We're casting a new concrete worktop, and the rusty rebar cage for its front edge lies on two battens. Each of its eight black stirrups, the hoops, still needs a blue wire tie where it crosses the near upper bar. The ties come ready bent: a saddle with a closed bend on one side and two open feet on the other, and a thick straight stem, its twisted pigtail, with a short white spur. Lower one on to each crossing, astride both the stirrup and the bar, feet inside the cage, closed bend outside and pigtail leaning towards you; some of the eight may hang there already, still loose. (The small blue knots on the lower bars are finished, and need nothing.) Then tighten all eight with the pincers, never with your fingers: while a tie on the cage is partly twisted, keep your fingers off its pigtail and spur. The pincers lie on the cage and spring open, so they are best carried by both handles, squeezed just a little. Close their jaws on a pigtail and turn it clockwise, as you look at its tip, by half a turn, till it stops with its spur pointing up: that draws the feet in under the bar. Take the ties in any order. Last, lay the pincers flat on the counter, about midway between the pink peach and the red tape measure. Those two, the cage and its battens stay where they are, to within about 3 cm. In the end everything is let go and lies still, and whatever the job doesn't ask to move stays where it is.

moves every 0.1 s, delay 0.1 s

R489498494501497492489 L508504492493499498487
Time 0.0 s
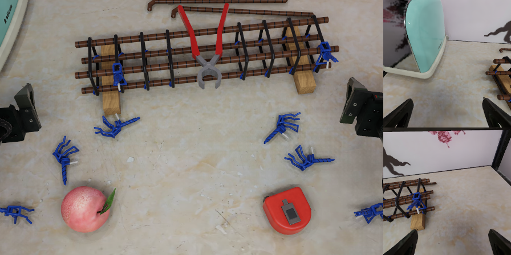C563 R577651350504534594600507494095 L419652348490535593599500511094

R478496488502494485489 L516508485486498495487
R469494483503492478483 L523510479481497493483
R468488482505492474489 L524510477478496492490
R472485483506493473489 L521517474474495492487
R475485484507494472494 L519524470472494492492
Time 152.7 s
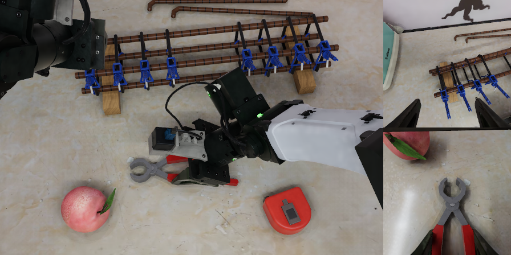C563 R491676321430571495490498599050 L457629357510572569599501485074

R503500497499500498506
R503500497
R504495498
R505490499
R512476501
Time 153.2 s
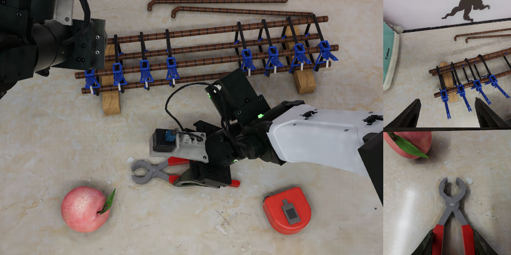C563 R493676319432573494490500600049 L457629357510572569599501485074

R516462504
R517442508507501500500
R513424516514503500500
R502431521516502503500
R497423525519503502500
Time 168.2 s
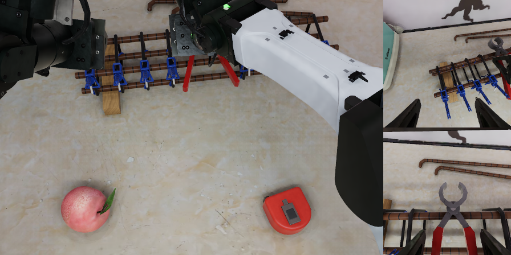C563 R503652378491577563599500514073 L457629357510572569599501485074

R503507498
R502506499
R501503499
R501489495
R502476490
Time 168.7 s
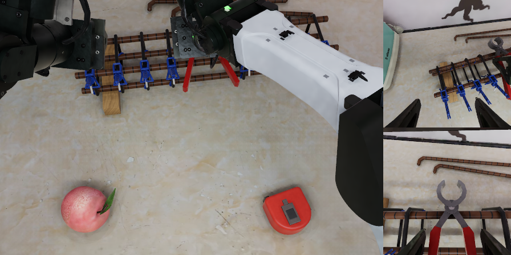C563 R504653377491578562599500514073 L457629357510572569599501485074

R504466481502500500500
R505455474505500502500
R504455478506501503500
R500462487506501503500
R496475496505501502500
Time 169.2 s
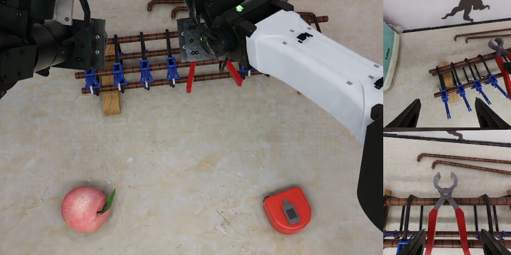C563 R506645372490577563599500515074 L457629357510572569599501485074

R497488496
R498490497
R497489497
R498490497
R499490497
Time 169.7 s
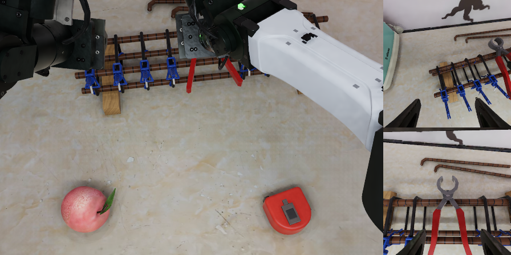C563 R506645371491577563599500515074 L457629357510572569599501485074

R500491498
R502492499
R502497500
hold
R501504500
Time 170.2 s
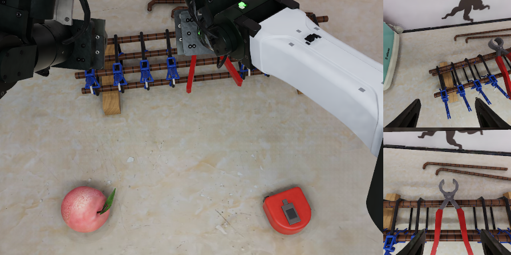C563 R506642371491575565599500514074 L457629357510572569599501485074

R500504500
R500504500
R500503500
R500503500
R500503500
R500503500
R500503500
R500503500
R500502500
R500502500
R500502500
R500502500
R498513506500499499500
R496521511500498500500
R495528514
R494530514500497500500
R495527513500497500500
R497519512
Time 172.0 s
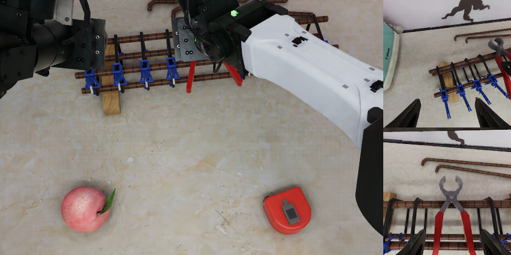C563 R504650373491576564599499515074 L457629357510572569599501485074

R498514512
R498513511
R498514510
R498516509
R499515507
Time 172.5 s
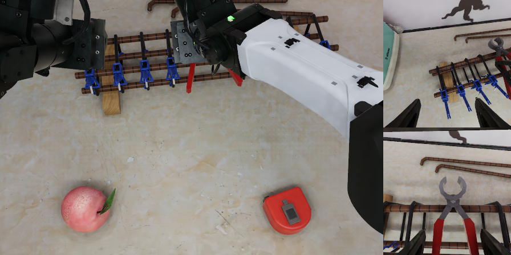C563 R503653375490576565599500516074 L457629357510572569599501485074

R500514506
R500511505
R500509505
R500508505
R500508505
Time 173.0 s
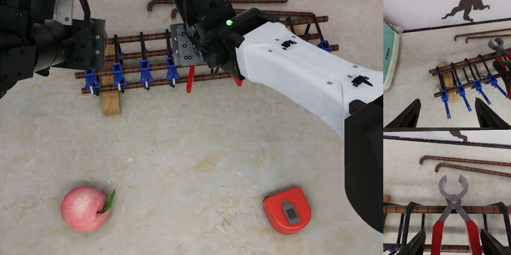C563 R503654375490575565599500516074 L457629357510572569599501485074

R500508505
R500508504
R500505502
hold
hold
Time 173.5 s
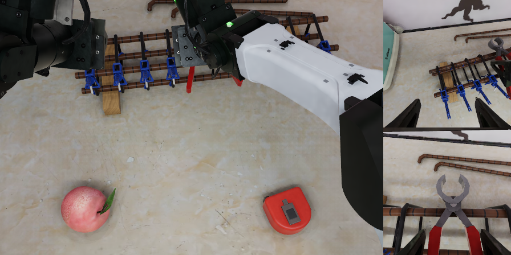C563 R504657376489576564599500517074 L457629357510572569599501485074

hold
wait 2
R500498499
R500497499
R500497499500500500489
R500497499500500500489
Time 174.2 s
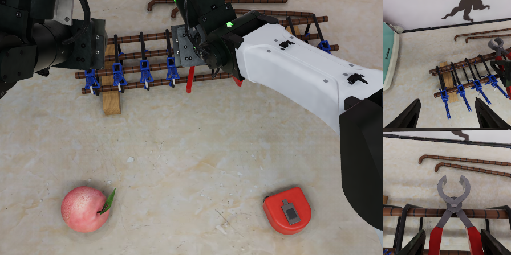C563 R503656377489575565599500517066 L457629357510572569599501485074

R500497499500500500493
R500497499
R500497499
R500497499
R500497499500500500483
R500497499500500500483
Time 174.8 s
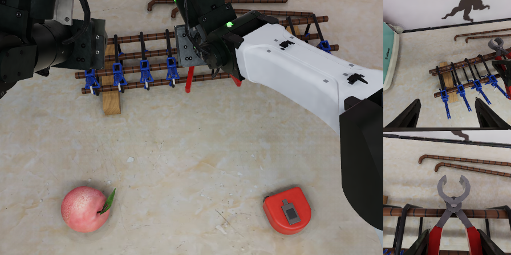C563 R503656377489575565599500517056 L457629357510572569599501485074

R500498499500500500490
R500498499
R500498499
R500498499
R500498499500500500506
R500498499
R501494498
R502489497
R503475489
R505461482
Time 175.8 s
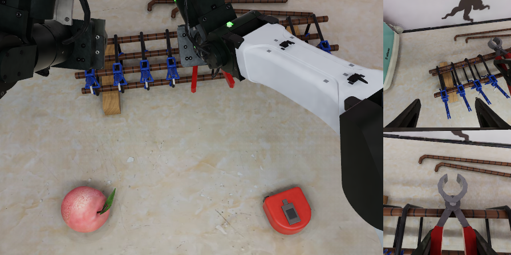C563 R504656376489576564599500517050 L457629357510572569599501485074

R509444481501497495500
R509432485504494490500
R510425490506490485500
R513424493507487481500
R521432490507486477500
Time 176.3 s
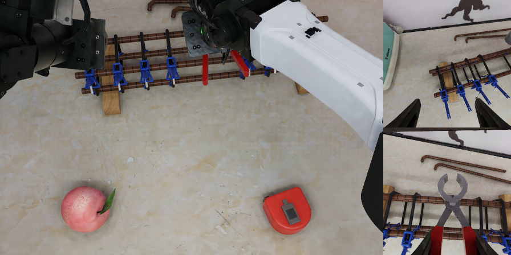C563 R508637371493578562596489525050 L457629357510572569599501485074

R529441487506485475500
R537454483505486474500
R542461483505486475500
R533470489506489482500
R537480490506491483500
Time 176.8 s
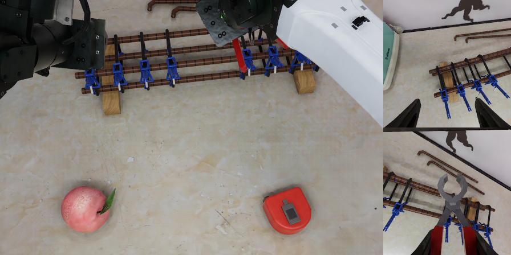C563 R518622363502577564583463542050 L457629357510572569599501485074

R540486492506491483500
R538489493506491484500
R539484495509491485500
R538480497511490485500
R535480497511490486500
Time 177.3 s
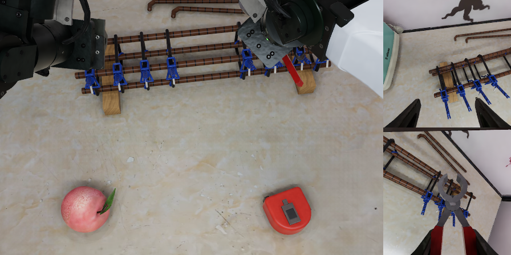C563 R534624356510577563568448552050 L457629357510572569599501485074

R536480498511490486500
R538481498511490485500
R535483497510490486500
R537483497510490485500
R537482497510489484500
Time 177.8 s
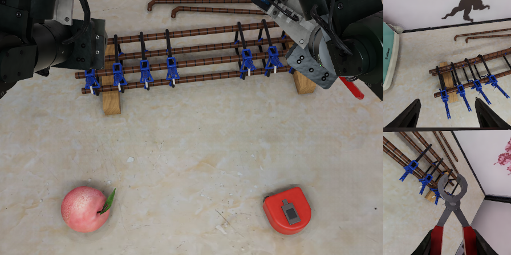C563 R549623350515573567550436559050 L457629357510572569599501485074

R534484497510490485500
R535487497509489484500
R535489497510488483500
R529491499509489485500
R525499500509487485500
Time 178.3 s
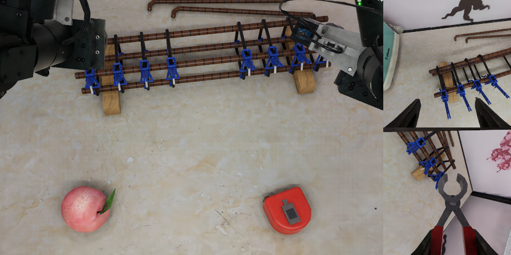C563 R566624343521568570529427562050 L457629357510572569599501485074

R520506503509486484500
R515507505509488486500
R511507508509488487500
R506502512511489489500
R506502512512490491500
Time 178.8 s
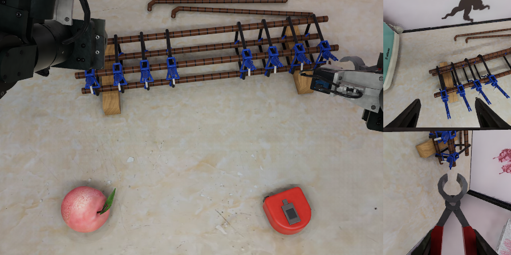C563 R573634339523565573506424565050 L457629357510572569599501485074

R504500512511492492500
R503496513511493494500
R501488514511495496500
R500487515511497498500
R499487517510498500500
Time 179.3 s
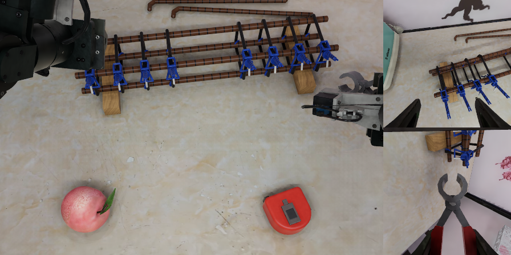C563 R575639340523561576495423563050 L457629357510572569599501485074

R499490517509498500500
R499494517508499500500
R499498517507499500500
R499499516506499500500
R499496514506499501500
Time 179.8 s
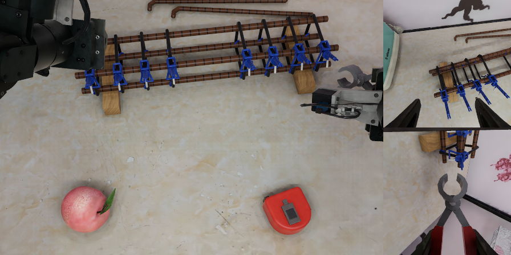C563 R575640342522559578493422562050 L457629357510572569599501485074

R499493512507500501500
R499492511507500501500
R499492510506500501500
R499493509506500501500
R499493509505500501500
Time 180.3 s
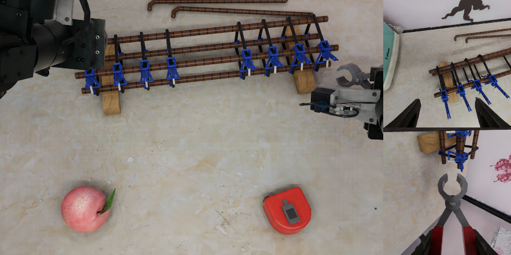C563 R575640343522558578493421561050 L457629357510572569599501485074

R500494508505500501500
R500494506504500501500
R500495504503500500500
R500497502
hold
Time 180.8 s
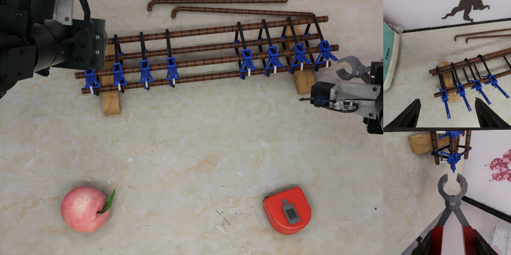C563 R575638345522555581494418557050 L457629357510572569599501485074

hold
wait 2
R501502502
R501504505
R502504507501501500500
R502502509
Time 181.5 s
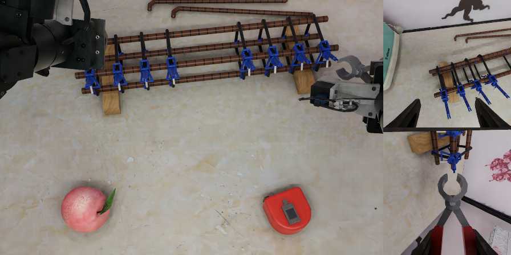C563 R575640346522556580493419558050 L457629357510572569599501485074

R501498508
R501497506
R500497505
R499497505
R499498505
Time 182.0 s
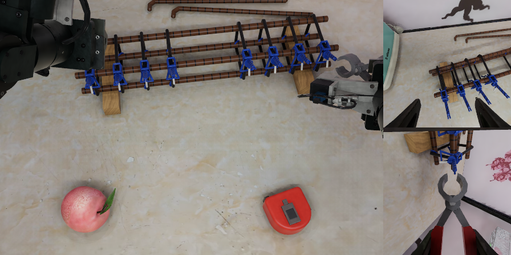C563 R575641348523555581494418557050 L457629357510572569599501485074

R499498505
R499497505
R499497505
R499496505
R499497505
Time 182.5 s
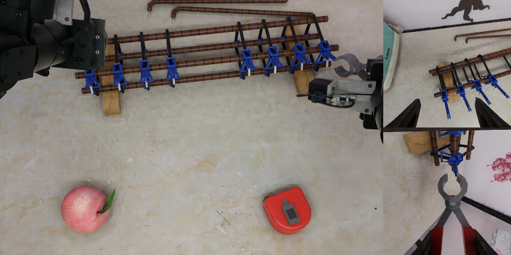C563 R575642349523555581494418557050 L457629357510572569599501485074

R499497506
R499497506
R499498506
R499498507
R499499508
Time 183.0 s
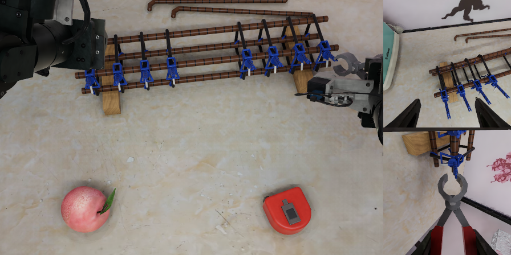C563 R575643350523554581494418557050 L457629357510572569599501485074

R499500509
R499499507
R499497506
R499492505
R499491505
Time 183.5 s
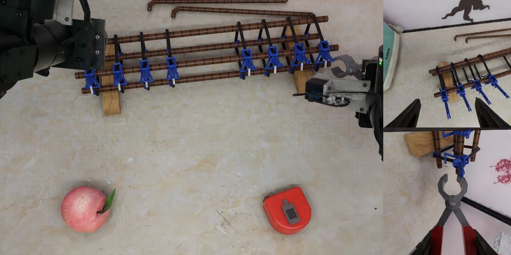C563 R575645351523555580493419558050 L457629357510572569599501485074

R499491505
R499491505
R499491505
R499492504
R500495502
hold
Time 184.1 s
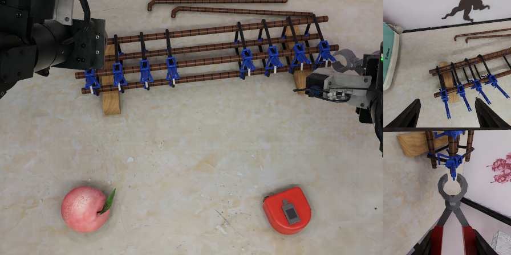C563 R575643352523554581494417556050 L457629357510572569599501485074

hold
hold
R500501499500500500490
hold
R500501499500500500487
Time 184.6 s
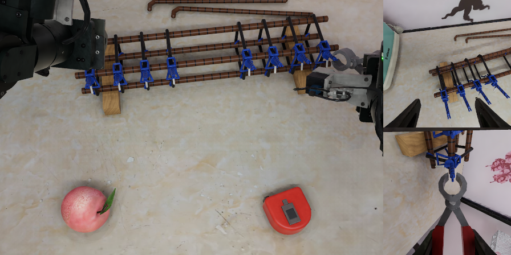C563 R575643352523554581494417556044 L457629357510572569599501485074

R500501499500500500491
R500501499500500500491
R500501499500500500492
R500504497499504507490
R499507496498508514490
R499510494497512520490
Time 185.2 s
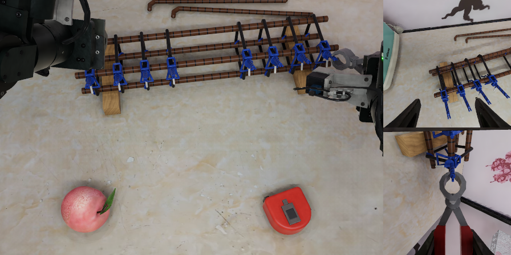C563 R575643352523554581498417556043 L457629357510572569599501485074

R498511493497515524490
R497511492496516526490
R496512492496517526490
R495512493495517527490
R494512493495517527490
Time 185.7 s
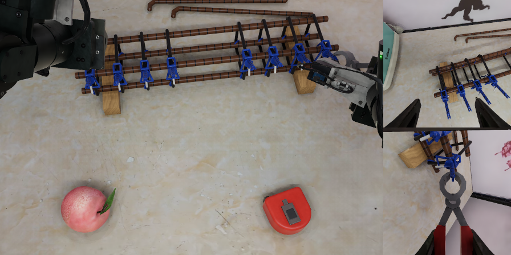C563 R574646349521562575530423556043 L457629357510572569599501485074

R493512493495517527490
R492511493496517527490
R491511493496518527490
R490510494496518527490
R489509494495518527490
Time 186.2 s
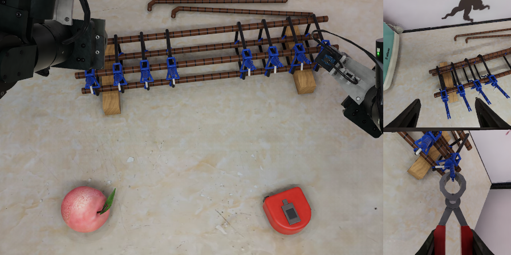C563 R572649347515570569561438550043 L457629357510572569599501485074

R489508494495517527490
R488507495495517527490
R488507495495518528490
R487506495495518527490
R487506495495518527490
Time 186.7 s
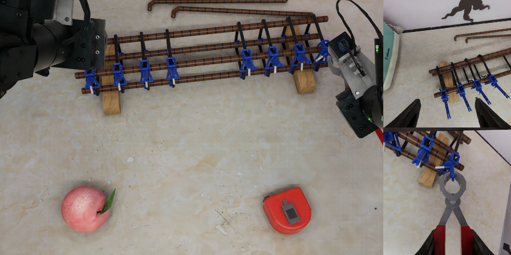C563 R568651345506576564585462537043 L457629357510572569599501485074

R487505496495518527490
R487504496495518527490
R486503497495517527490
R486502497495517527490
R486501498495517527490
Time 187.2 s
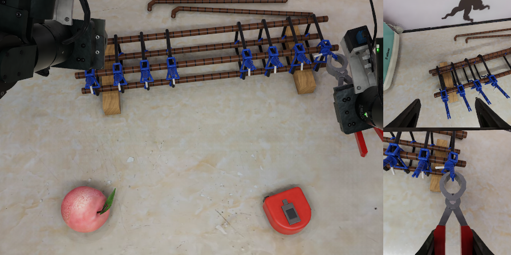C563 R564652344495578562598491520043 L457629357510572569599501485074

R486500498495518527490
R486499499494518527490
R486498500494517527490
R486497501495517527490
R486496501495517527490
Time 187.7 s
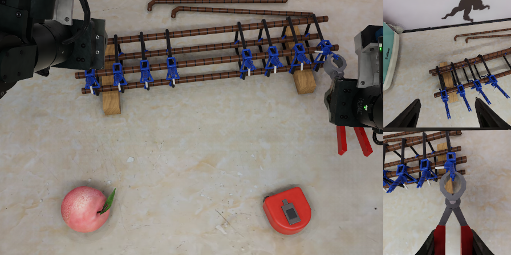C563 R559652344483578561598521500043 L457629357510572569599501485074

R487496502495517526490
R487495502495517527490
R488494503495517527490
R488494503496517527490
R488494503496517527490
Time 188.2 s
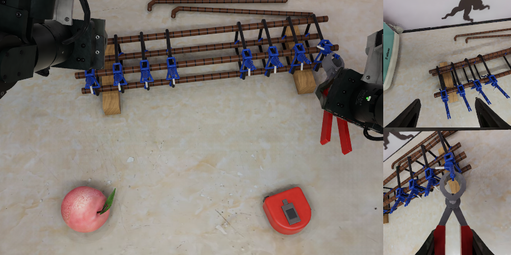C563 R555650345473574561585548480043 L457629357510572569599501485074

R489494503496517527490
R489493502495517527490
R489493502495516527490
R490492503496516527490
R491492503496516527490
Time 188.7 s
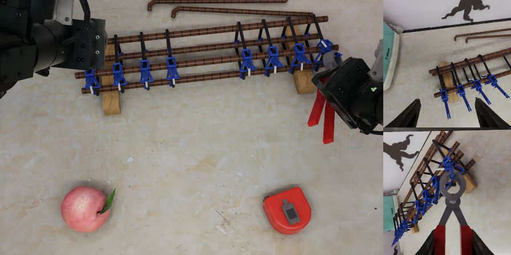C563 R552647347465567565562569462043 L457629357510572569599501485074

R492492503496516527490
R492491504496516527490
R493490504496516527490
R494490505496516527490
R495490505497516527490
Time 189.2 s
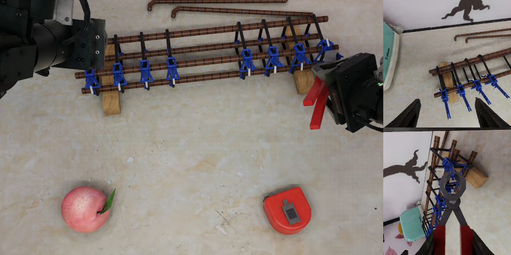C563 R550643349461559571530581449043 L457629357510572569599501485074

R496489505497515527490
R497489506497515527490
R498489506496515527490
R499490506496515527490
R500490506497515527490
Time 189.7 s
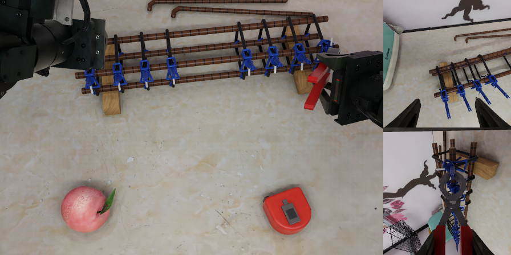C563 R550639352459549577494583444043 L457629357510572569599501485074

R500493504498511520490
R499496502498507513490
R499499500499504507514
R499500499499502504500
R499502499499501502496
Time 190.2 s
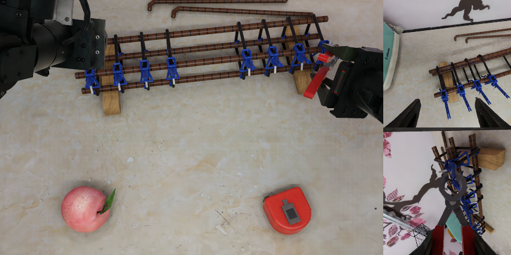C563 R550637353459543580476580445055 L457629357510572569599501485074

R499503498499501501489
R499503498499500501493
R500502498
hold
hold
